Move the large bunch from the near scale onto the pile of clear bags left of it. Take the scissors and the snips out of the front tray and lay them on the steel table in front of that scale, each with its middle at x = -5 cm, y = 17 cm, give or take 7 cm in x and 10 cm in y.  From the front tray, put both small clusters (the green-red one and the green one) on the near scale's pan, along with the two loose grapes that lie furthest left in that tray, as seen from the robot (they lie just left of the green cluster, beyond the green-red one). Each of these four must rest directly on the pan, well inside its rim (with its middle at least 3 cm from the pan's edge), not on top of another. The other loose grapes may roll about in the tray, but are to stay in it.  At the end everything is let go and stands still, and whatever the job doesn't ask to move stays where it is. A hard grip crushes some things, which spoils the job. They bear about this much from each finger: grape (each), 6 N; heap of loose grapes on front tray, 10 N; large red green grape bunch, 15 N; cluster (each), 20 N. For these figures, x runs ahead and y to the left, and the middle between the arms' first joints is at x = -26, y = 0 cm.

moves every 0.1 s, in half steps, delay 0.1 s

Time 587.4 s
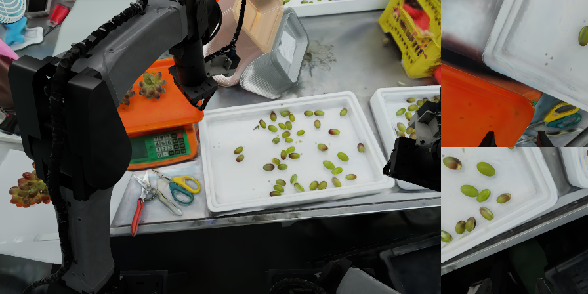C564 R578618290505599515594500465034 L482625336499600500556501417034

L560520469504492500492
L559526471504492500495
L555536473505494498500
L554548477504494497500
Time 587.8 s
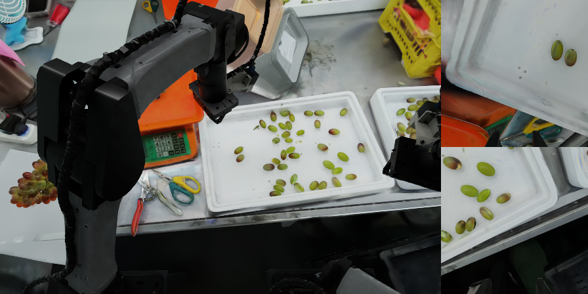C564 R578618290505599515594500465034 L490630331498600499557500418026

L547556480503494499500
L533538493504494497500
L531542494503494499500
L523548492
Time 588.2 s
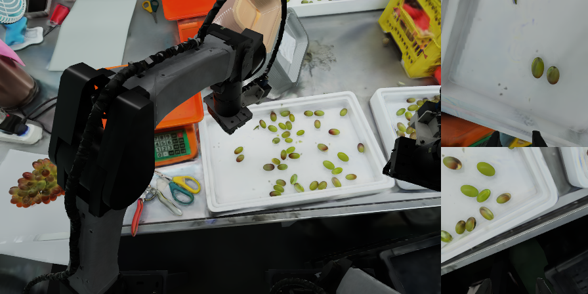C564 R578618290505599515594500465034 L497636327499600500558501418026

L523554487
L521552486
L517544489
L513536493
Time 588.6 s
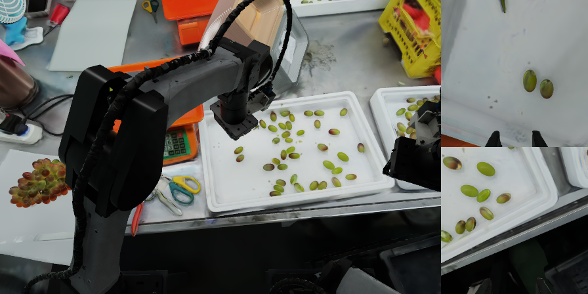C564 R578618290505599515594500465034 L501641325499600500558501419026

L510534494497498501500
L509534491
L508536489
L509534487
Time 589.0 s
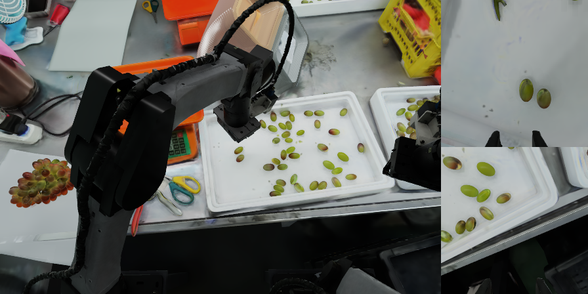C564 R578618290505599515594500465034 L502644325500600500559500419026

L508532489
L505526491
L501522494495498504500
L499520493495498504500
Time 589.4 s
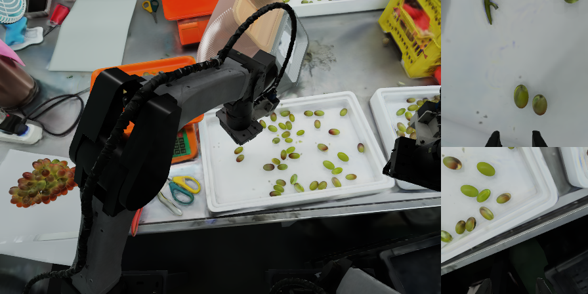C564 R578618290505599515594500465034 L503645325500600500559500419026

L499518493
L502514496
L501510498
L503506499
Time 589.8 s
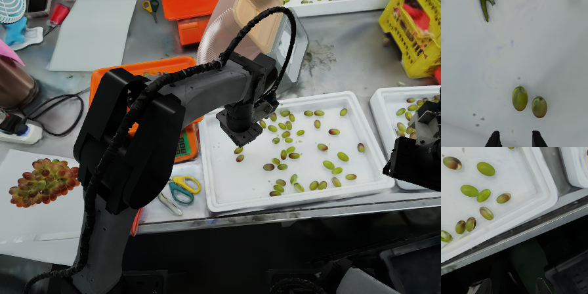C564 R578618290505599515594500465034 L503648324499600498559499419026

hold
L503498504
L500496504
L500498504
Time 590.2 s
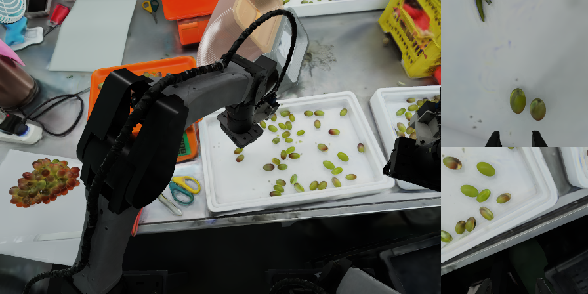C564 R578618290505599515594500465034 L504648324499600498559499419026

hold
hold
hold
hold
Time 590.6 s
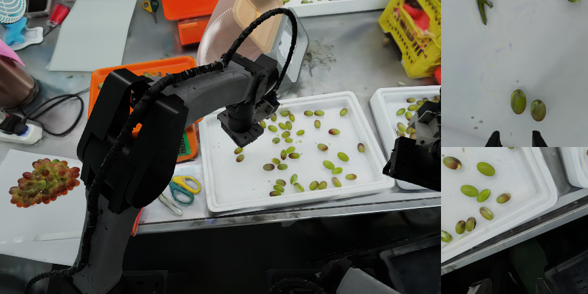C564 R578618290505599515594500465034 L504648324499600499559499419026

L495514497
L494526494502498501500
L494538494
L493544492
L496540495
L497536496
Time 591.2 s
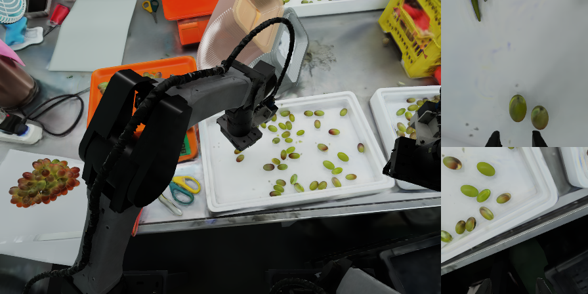C564 R578618290505599515594500465034 L503652323499600498560499420026

L497530496
L496528495
L496528495
L495528493
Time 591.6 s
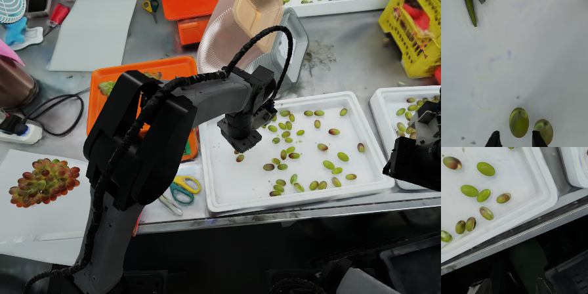C564 R578618290505599515594500465034 L504656324500600499560500420026

L495526493
L493520492
L495514493
L495512493
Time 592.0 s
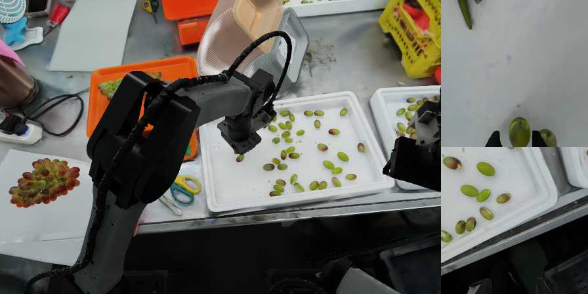C564 R578618290505599515594500465034 L504658324500600499560500420026

L493510492
L493510492
L493510492
L493508492
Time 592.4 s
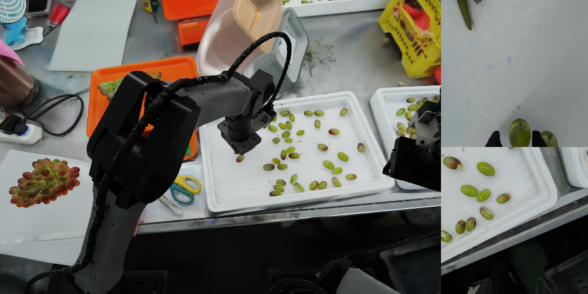C564 R578618290505599515594500465034 L503658323499600499560500420026

L496506495
hold
hold
hold
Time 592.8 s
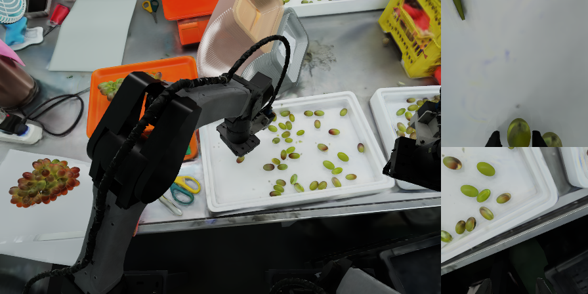C564 R578618290505599515594500465034 L503659323499600499560500420026

L500500500500500500488
L500500500500500500488
L500500500500500500494
hold
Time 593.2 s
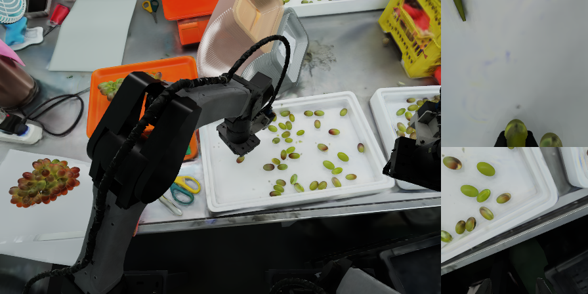C564 R578618290505599515594500465034 L503659323499600499560500420015

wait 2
L500482500
L500464500
L496432503
L494400506
L491358516
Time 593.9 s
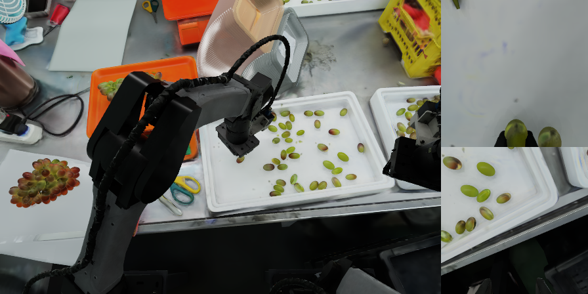C564 R578618290505599515594500465034 L502657321497600496560499420015

L488326523507500495500
L490356518507500495500
L466364516
L442372514
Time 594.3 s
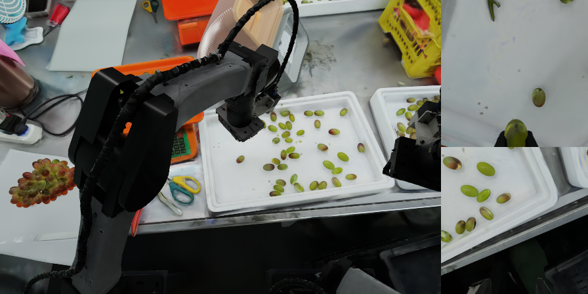C564 R578618290505599515594500465034 L503640324499600500560500420015

L430392521
L432406525
L441428516503506499500
L453444511503508499500
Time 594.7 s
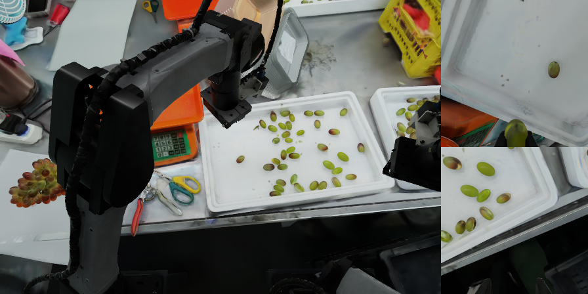C564 R578618290505599515594500465034 L493630328497600497562499421015

L467448511505508496500
L472450514507506495500
L475450516507504495500
L478452515509504496500
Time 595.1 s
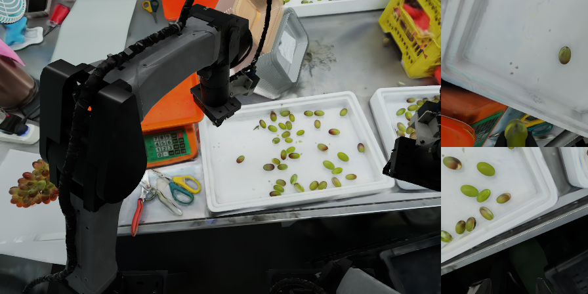C564 R578618290505599515594500465034 L490629329496600495560499420015

L478454515508504493500
L477454517510504494500
L477454517510502494500
L482454513510502494500
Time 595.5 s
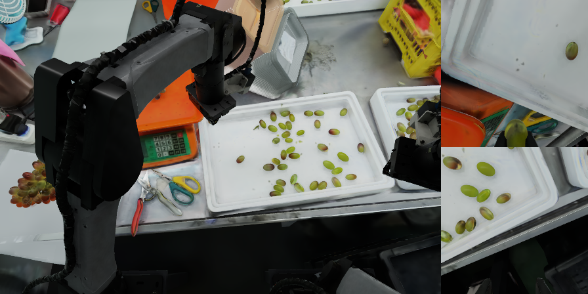C564 R578618290505599515594500465034 L487629330496600495560499420015

L488456509507502495500
L493458508507502495500
L493460508507502495500
L493460508507502495500
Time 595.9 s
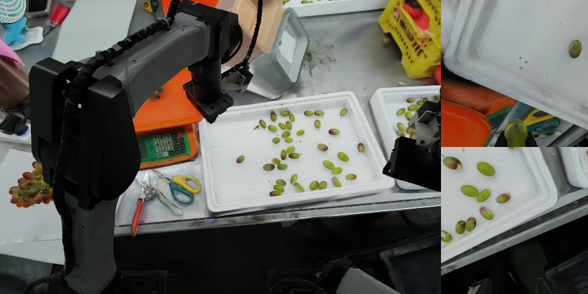C564 R578618290505599515594500465034 L486628330497600496560499420015

L493460508507502495500
L493462508507502495500
L496468507507502495500
L501484503
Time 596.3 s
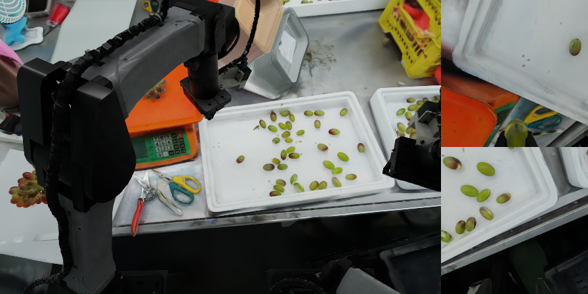C564 R578618290505599515594500465034 L485624331498600499559500419015

L503498499
L501508498
L503508499
L503508499
L501508498
L501508498
L503508499
L501508498
L503508499
L501508498
L501506498
L501506498
L501508498
L501506498
L499506497
L499506497
L486506504
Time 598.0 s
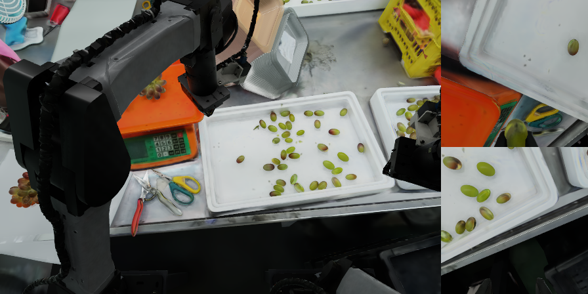C564 R578618290505599515594500465034 L485623331499600500559500419015

L474506511
L449506523
L428506532
L417506539
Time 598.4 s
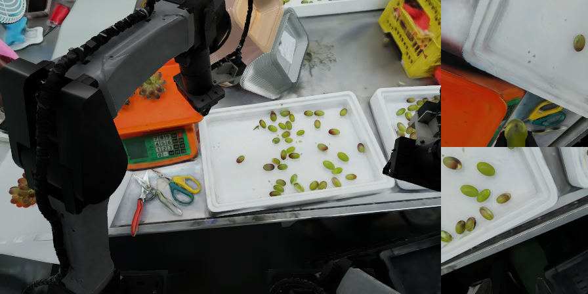C564 R578618290505599515594500465034 L481623333499600499559500420015

L415506540
L429506534502506501500
L433506536502508501500
L436504538504510500500
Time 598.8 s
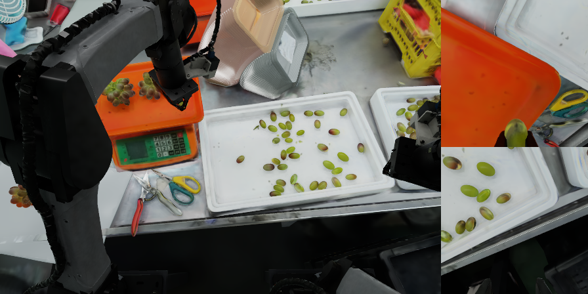C564 R578618290505599515594500465034 L466625338499600498561499421015

L440504540504508500500
L450512534504506500500
L464516528504506500500
L476518523504506500500
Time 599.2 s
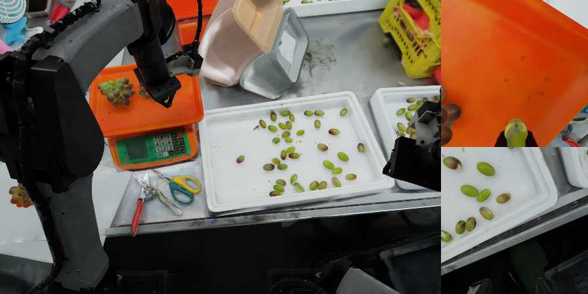C564 R578618290505599515594500465034 L458628342499600497560498420015

L482520520504506500500
L483518514
L486518509
L489518508
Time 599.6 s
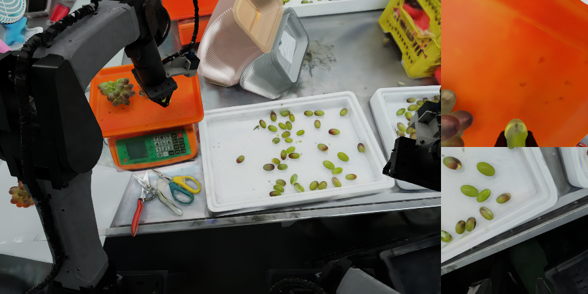C564 R578618290505599515594500465034 L456630344499600499558499419015

L492520507
L490520506
L490520506
L490514506
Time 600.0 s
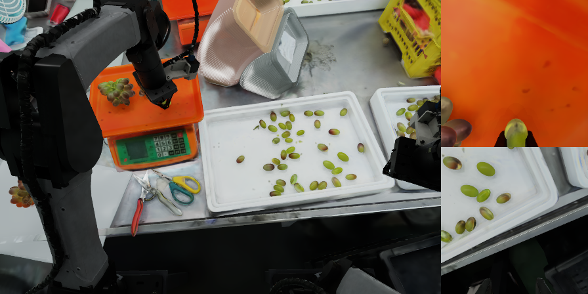C564 R578618290505599515594500465034 L456633344499600499558499418015

L492508507
L493506505
L493504505
L492504502
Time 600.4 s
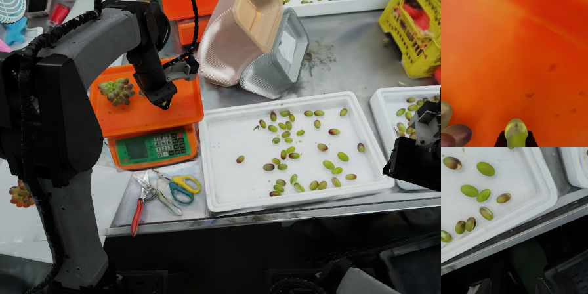C564 R578618290505599515594500465034 L456634345500600499558500418015

L492504502
L492502502
L495502502
hold
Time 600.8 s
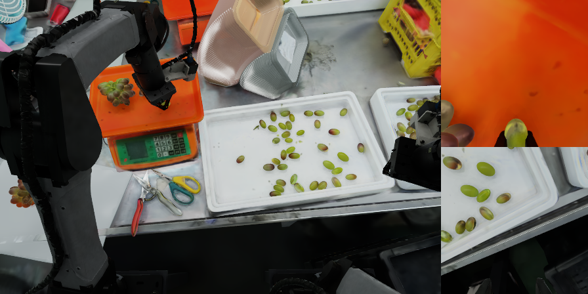C564 R578618290505599515594500465034 L455634345500600499558500418015

hold
hold
L500498500502500501511
L500498500502500501511
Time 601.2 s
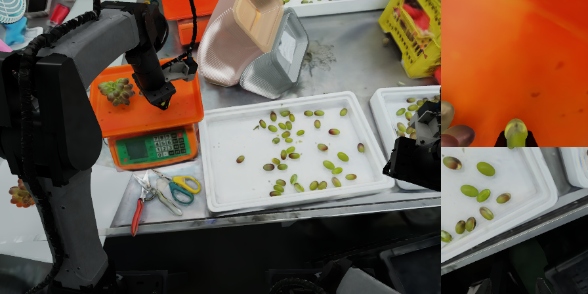C564 R578618290505599515594500465034 L455635345499600499558500418019

L500498500500500500506
hold
hold
L500496500
L500496500
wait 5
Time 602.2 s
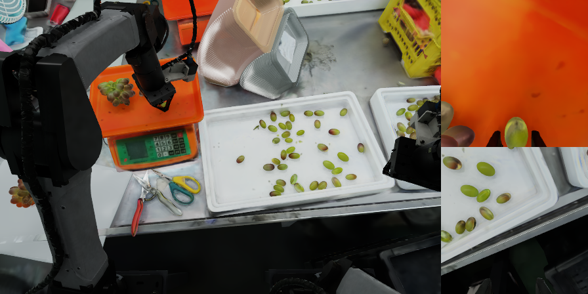C564 R578618290505599515594500465034 L454635345499600499558500418025

L501496503
L501496503
hold
hold
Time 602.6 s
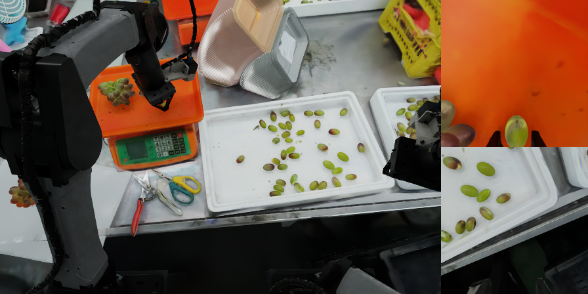C564 R578618290505599515594500465034 L454634345499600499558500418025

hold
L501482498
L501466498
L505436496
L509414491
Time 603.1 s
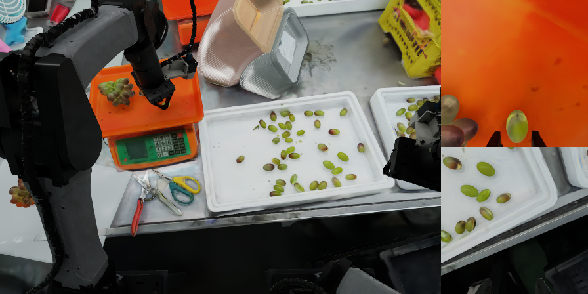C564 R578618290505599515594500465034 L455631346499600500558500418025

L534426471499498502500
L558448452497496501500
L569470440495494502500
L581478439497494501500
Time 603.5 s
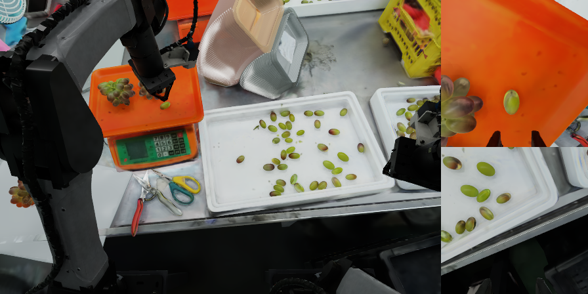C564 R578618290505599515594500465034 L458623344499600499558500418025

L580484445500490500500
L579488447503488499500
L556488464505488498500
L558490468507488499500
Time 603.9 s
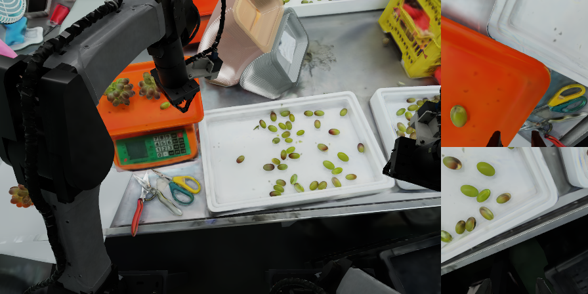C564 R578618290505599515594500465034 L472624334498600496558498418025

L563494468508486498500
L575498461508488498500
L559494471508490498500
L558502472508490498500
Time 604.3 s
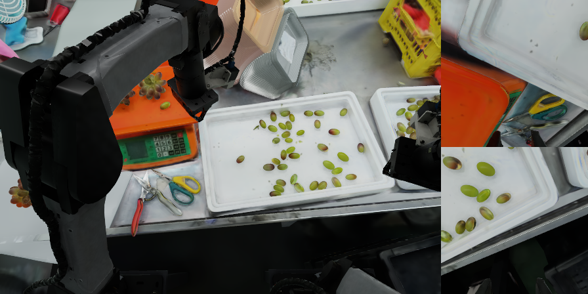C564 R578618290505599515594500465034 L480625329497600496560498420025

L558514472508488498500
L564526466506488497500
L552516476506490497500
L553526478509492496500
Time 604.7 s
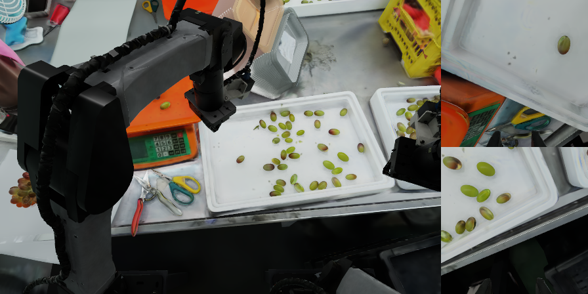C564 R578618290505599515594500465034 L490630324497600496561499421025

L549540481507490495500
L550556475506490497500
L543542484506492497500
L542542486506492497500
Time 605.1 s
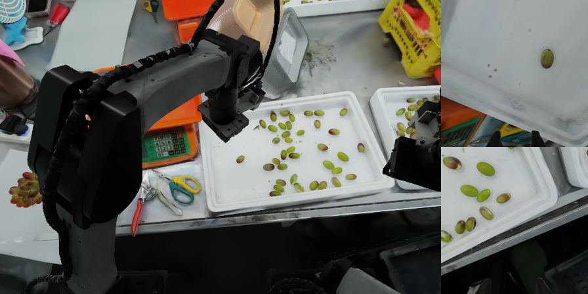C564 R578618290505599515594500465034 L495635320497600497563499423025

L535546489504492497500
L528554486500492500500
L527554483499494502500
L523546483
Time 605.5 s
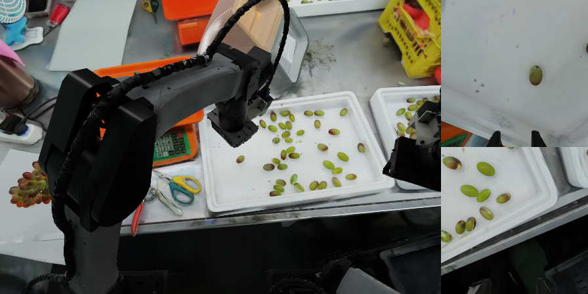C564 R578618290505599515594500465034 L500640319498600499565500424025

L519536485
L516532488
L513532489
L512534486
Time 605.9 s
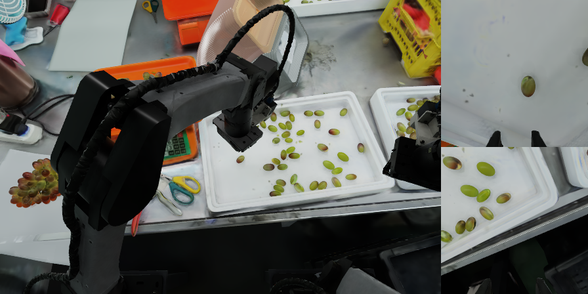C564 R578618290505599515594500465034 L502643318499600499565500424025

L513536484
L511532483
L509528487
L505522487
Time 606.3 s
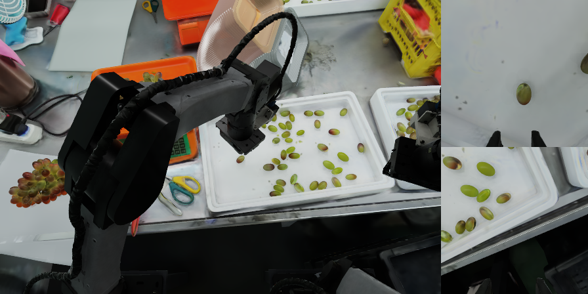C564 R578618290505599515594500465034 L504645318499600499565500424025

L503520490
L502518488
L502518488
L501516489
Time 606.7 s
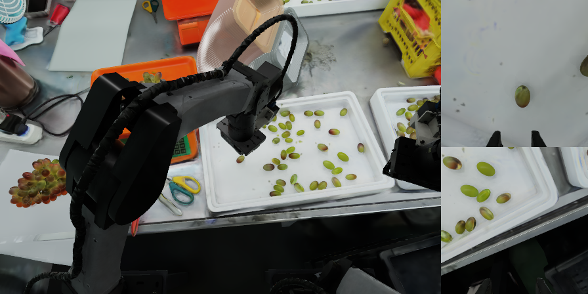C564 R578618290505599515594500465034 L504646317499600499566500425025

L501510494
L500504500
hold
hold
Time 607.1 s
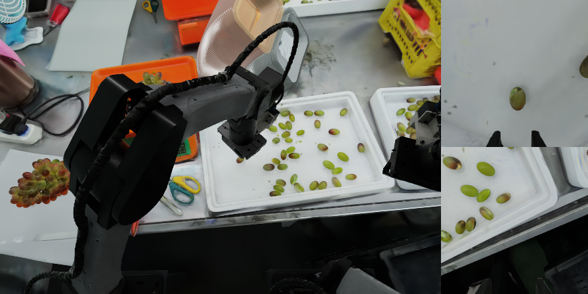C564 R578618290505599515594500465034 L504648316498600499566500425025

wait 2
L501512498500498500500
L501526498501496498500
L502538496
L503540499
L505534503
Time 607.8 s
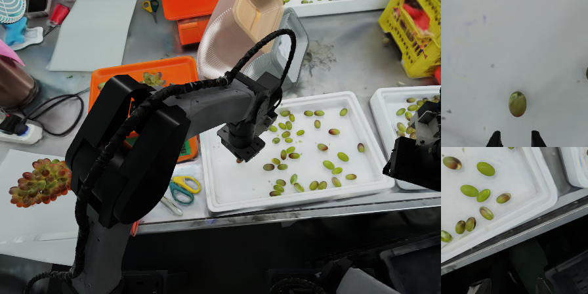C564 R578618290505599515594500465034 L504652316498600498567500426025

L507524504
L507520504
L505518503
L504520502
